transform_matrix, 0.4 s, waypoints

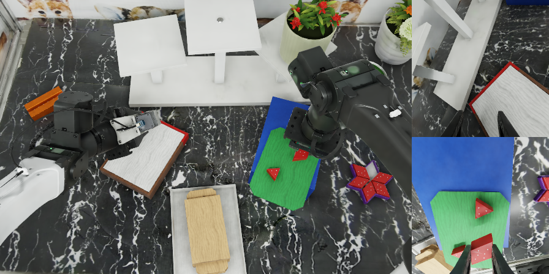R 304 -181 137, 4 1 -100, -37 -93 -3, 24. L 372 163 109, 61 -52 -59, -79 -34 -51, 39. Camera -17 6 836, 44 1 -90, 2 -100 -1
right matrix: 0.927 -0.373 0.042 0.304 -0.373 -0.928 0.013 -0.181 0.034 -0.027 -0.999 0.137; gripper: 0.024
left matrix: -0.063 -0.790 0.610 0.372 -0.779 -0.343 -0.525 0.163 0.624 -0.508 -0.594 0.109; gripper: 0.039

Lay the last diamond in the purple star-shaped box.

right matrix: 0.991 0.128 0.031 0.315 0.127 -0.992 0.010 -0.339 0.033 -0.006 -0.999 0.093; gripper: 0.018
left matrix: -0.062 -0.790 0.610 0.372 -0.779 -0.344 -0.525 0.163 0.624 -0.507 -0.594 0.109; gripper: 0.040
